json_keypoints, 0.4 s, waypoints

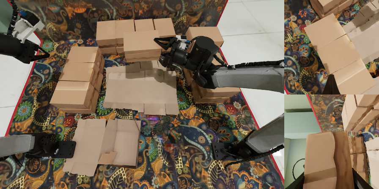R 384 -50 235, 56 83 -3, -3 -1 -100, 65. L 308 365 266, 48 -28 -83, -49 -87 1, 0. Camera -33 1 617, 45 1 -89, 1 -100 -1
{"right": {"points": [317.6, -150.1, 238.2, 385.7, -49.9, 277.3, 382.8, -50.8, 192.4]}, "left": {"points": [249.7, 397.6, 366.0, 302.8, 355.8, 266.3, 312.5, 373.3, 266.2]}}

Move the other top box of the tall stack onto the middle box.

{"right": {"points": [301.4, -279.4, 241.5, 363.6, -176.1, 280.8, 362.3, -176.6, 198.6]}, "left": {"points": [252.4, 396.4, 359.0, 303.6, 354.0, 258.6, 313.6, 371.4, 258.4]}}
